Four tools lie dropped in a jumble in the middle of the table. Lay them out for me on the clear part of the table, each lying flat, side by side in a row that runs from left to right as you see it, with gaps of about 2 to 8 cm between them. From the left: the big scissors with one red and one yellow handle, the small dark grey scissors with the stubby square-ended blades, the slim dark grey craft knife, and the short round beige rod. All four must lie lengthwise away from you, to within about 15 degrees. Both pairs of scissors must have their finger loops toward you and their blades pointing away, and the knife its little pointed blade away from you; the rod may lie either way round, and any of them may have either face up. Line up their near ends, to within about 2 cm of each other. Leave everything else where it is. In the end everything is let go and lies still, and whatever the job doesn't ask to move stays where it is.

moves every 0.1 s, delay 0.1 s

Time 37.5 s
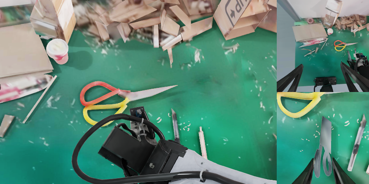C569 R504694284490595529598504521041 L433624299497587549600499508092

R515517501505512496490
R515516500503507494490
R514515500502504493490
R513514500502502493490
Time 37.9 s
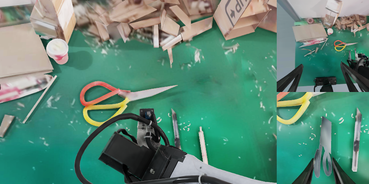C569 R505695285491594533599507508041 L433624299497587549600499508092

R513514500502501493490
R513514500502501493490
R513514500502501493490
R511512499501501493490
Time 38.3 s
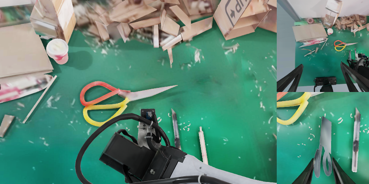C569 R505696285492594533600506507041 L433624299497587549600499508092

R507507500501501496490
R503503500
R502501500
hold
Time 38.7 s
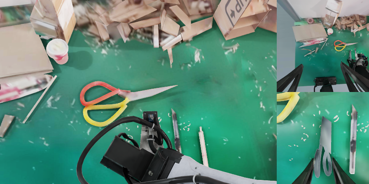C569 R508698285497594534600501507041 L433624299497587549600499508092

hold
hold
R500501500500500500526
R500501499500500500526
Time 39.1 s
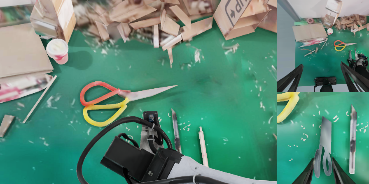C569 R508698285497594535600501507046 L433624299497587549600499508092

R495490502500500501516
R490479504501500503500
R489462505501500503500
R488447506502500505500
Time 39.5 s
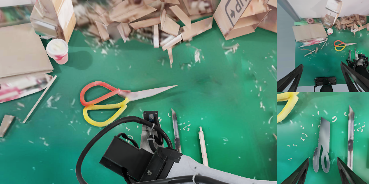C569 R508697285499594534600499506066 L433624299497587549600499508092

R487442509501493505500
R486444512499487504500
R480460520494469501500
R474473528488454499500
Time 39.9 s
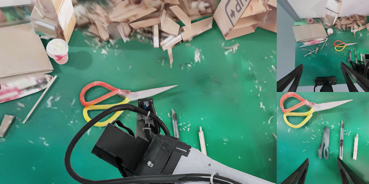C569 R506681287497594534599499513066 L433624299497587549600499508092

R468488534485439494495
R463499535482429490495
R459500536483424489495
R457498539485422491500
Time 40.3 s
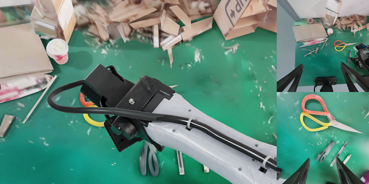C569 R497678300496599515580494560061 L433624299497587549600499508092

R457496541489423492500
R459497543491423492500
R468508537494433493500
R475519532497443495500
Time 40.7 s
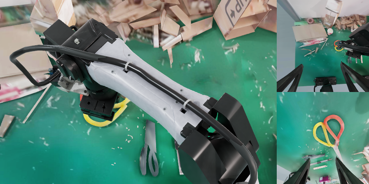C569 R484679313506600500519499598060 L433624299497587549600499508092

R488527519499461496500
R495530511500475498500
R499524504499486500500
R503519498497492499500
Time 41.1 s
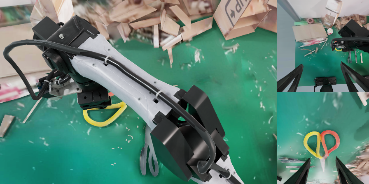C569 R479688320510599504482498598060 L433624299497587549600499508092

R502509497497495500500
R501504498497496500500
R500501498498497501500
R499500498498498501500
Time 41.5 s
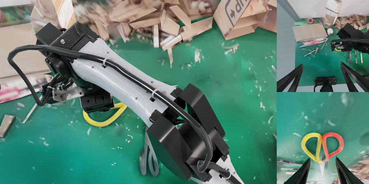C569 R480691320511599504478499597060 L433624299497587549600499508092

R500500498498498501500
R500500498497498501500
R500500498497498501500
hold
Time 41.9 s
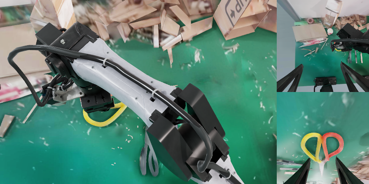C569 R480691320511599504476499597060 L433624299497587549600499508092

hold
R498500499
R498500499
hold
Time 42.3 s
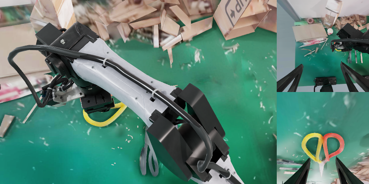C569 R480691319511599503475500597060 L433624299497587549600499508092

hold
hold
hold
hold
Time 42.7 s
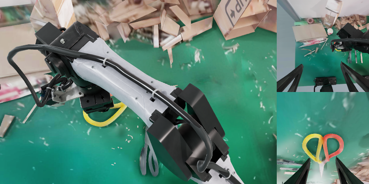C569 R479691319510599502475500597060 L433624299497587549600499508092

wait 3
R501503500
R501506500
R503512499
R505518498
R506518497
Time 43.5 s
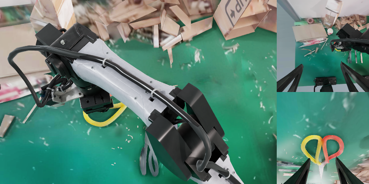C569 R479693319510599503475500597060 L433624299497587549600499508092

R506514498
R505510499
R505508499
R505505499
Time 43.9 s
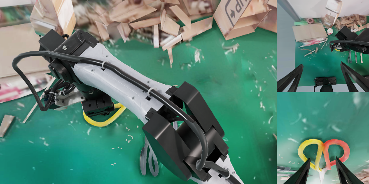C569 R479697319510599502475501597060 L433624299497587549600499508092

R504504499
R505503499
R504503500
R504502500
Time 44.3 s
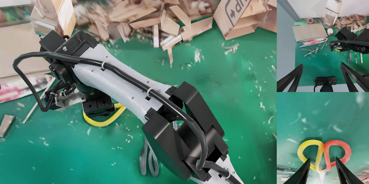C569 R479698319510599502475501597060 L433624299497587549600499508092

R504502500
R504501500
R503499501
R501497502
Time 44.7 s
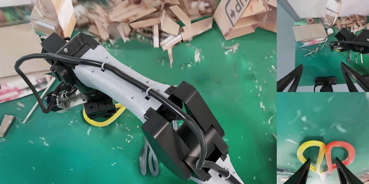C569 R480699318511599501475502597060 L433624299497587549600499508092

R500497501
R500497501
R500497500
R500497500
R500497500
R500497500
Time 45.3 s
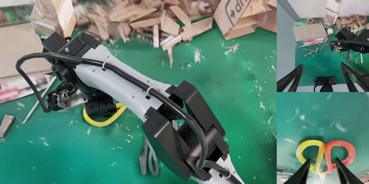C569 R481699319511599501475502597060 L433624299497587549600499508092

R500497500
R500497500
R499497501
R499497501
R499497501
R499497501
R499497501
R499497501
R499498501
R499498501
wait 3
R499499501501500500466
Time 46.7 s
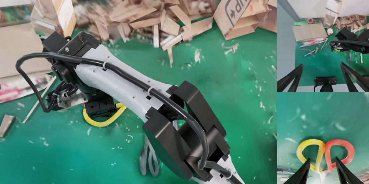C569 R481699319511599501475501597060 L433624299497587549600499508092

R499499501501501500466
R499499500500501500485
R499500500500501501487
R495494504502501502487
